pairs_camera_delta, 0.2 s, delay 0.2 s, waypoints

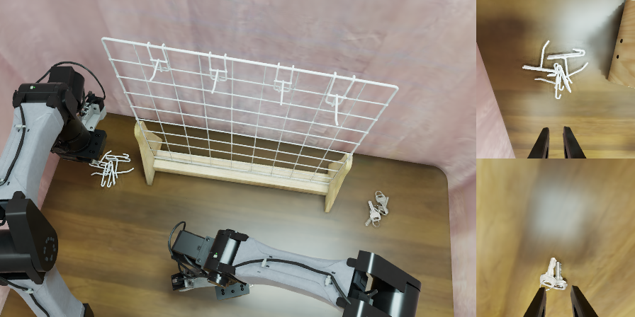R -19 257 859, 0 40 92, -21 -90 39, 27. L -332 -1 890, -2 41 91, 99 16 -5, 16. Camera 947, 1 -40 -92

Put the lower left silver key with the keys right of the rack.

R: position x=-8 y=+19 z=+23 rotation rx=-0.5 ry=-0.3 rz=+0.2 grip=+1 | L: position x=+0 y=+0 z=-1 rotation rx=-0.2 ry=-0.3 rz=+0.1 grip=+1
